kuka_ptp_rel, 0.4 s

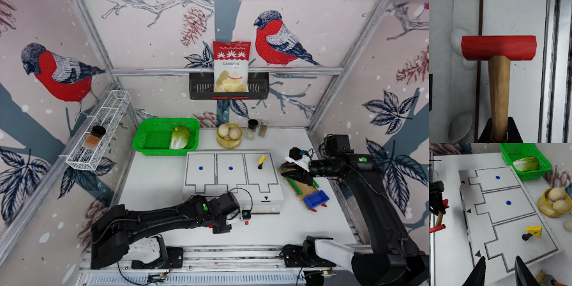R joints -3 68 75 -71 -48 -66, 244 -193 292, 32 73 -61, 94 -32 11, 33. L joints -67 77 49 -37 2 21, 117 23 102, 14 -39 -91, -99 -5 -13, 14. Camera -113 78 878, 65 -1 -76, -1 -100 0

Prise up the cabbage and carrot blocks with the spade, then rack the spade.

R: PTP_REL {A1 10.41, A2 4.82, A3 5.60, A4 -10.15, A5 -6.24, A6 -21.26}
R: GRIP(32.9)
L: PTP_REL {A1 -0.41, A2 -16.16, A3 -12.91, A4 25.82, A5 -1.42, A6 -0.92}
L: GRIP(0.0)
